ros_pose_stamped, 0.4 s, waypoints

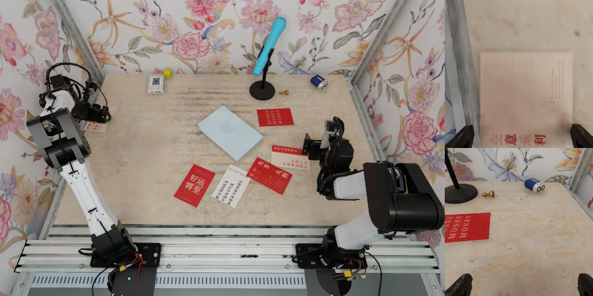R 374 -323 91, 95 -11 -31, -9 -99 7, 92. L 523 524 17, 45 -6 -89, -14 -99 0, 92. Camera -134 17 823, 53 0 -85, 0 -100 0
right_pose: {position: {x: 0.3739, y: -0.3234, z: 0.0910}, orientation: {x: 0.809, y: -0.017, z: 0.586, w: 0.053}}
right_gripper: {position: 0.0916}
left_pose: {position: {x: 0.5227, y: 0.5242, z: 0.0173}, orientation: {x: 0.970, y: -0.067, z: 0.234, w: 0.017}}
left_gripper: {position: 0.0916}

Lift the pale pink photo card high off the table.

right_pose: {position: {x: 0.3739, y: -0.3234, z: 0.0911}, orientation: {x: 0.809, y: -0.017, z: 0.586, w: 0.053}}
left_pose: {position: {x: 0.5203, y: 0.5235, z: 0.0110}, orientation: {x: 0.971, y: -0.061, z: 0.230, w: 0.020}}
